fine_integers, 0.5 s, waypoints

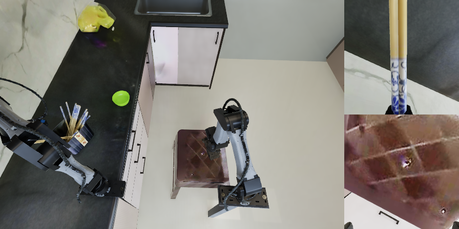R 311 -213 -220, 26 5 -96, -88 -40 -26, 93. L 109 617 217, -22 26 -94, -77 -64 1, 10. Camera -158 -16 907, 54 4 -84, 6 -100 -1
31067,-21339,-21955,-24656,16115,-2858,9262,10939,61679,21721,-26806,12578,4765,1027

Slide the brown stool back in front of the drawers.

32313,-28476,-26588,-24473,17941,-1552,9309,12363,59524,25963,-26613,10585,1109,0
